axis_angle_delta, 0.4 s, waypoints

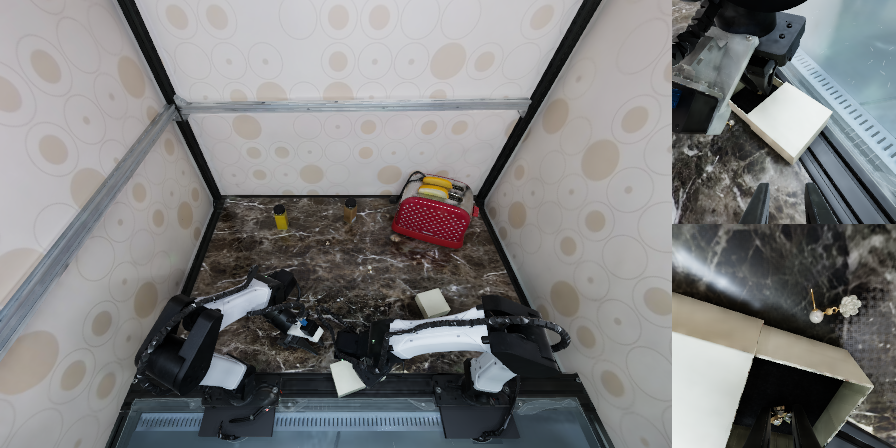R 42 -44 32, -1 -1 -100, 61 -80 0, 16. L 90 108 95, -44 -73 -53, -86 52 0, 25. Camera -136 54 870, 64 0 -76, 0 -100 0

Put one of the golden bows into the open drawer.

right position: 0.2 0.3 0.4; rotation: 0.78 -0.63 0.03 1.2; gripper: 1.0
left position: 0.0 0.0 0.0; gripper: 2.4
